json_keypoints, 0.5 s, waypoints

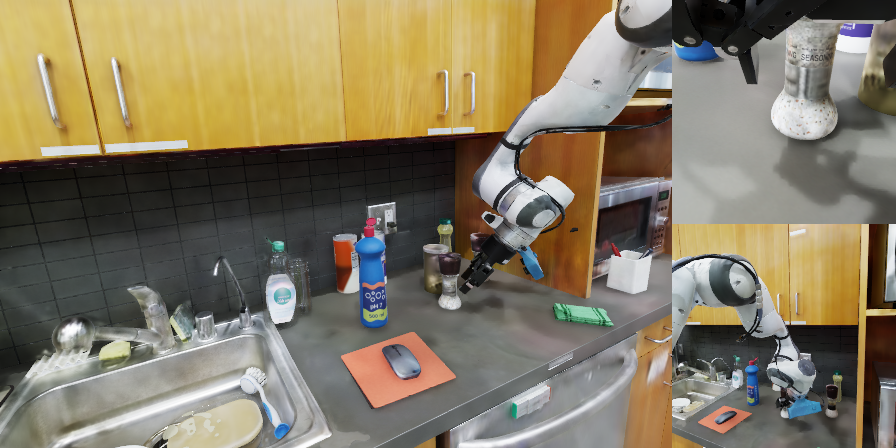R 619 -53 63, 46 42 -78, 68 -73 1, 87. Camera -21 575 441, 90 -38 -21, -40 -91 -8
{"arm": {"points": [563.6, -104.1, 157.1, 582.7, -14.4, 63.1, 655.3, -92.6, 63.8]}}

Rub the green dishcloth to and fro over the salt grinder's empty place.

{"arm": {"points": [438.5, -225.4, 188.2, 438.4, -152.5, 78.9, 509.8, -231.9, 78.1]}}
